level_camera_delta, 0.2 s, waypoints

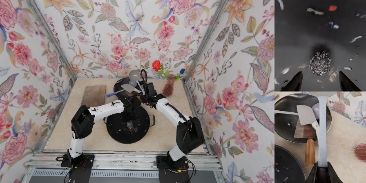R 65 692 537, -16 69 71, 89 -21 41, 20. L -54 811 378, 5 100 1, 96 -5 29, 63. Camera 875, 1 77 64, 100 -1 0

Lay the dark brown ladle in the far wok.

R470508517483524516480 L487455511534514508501
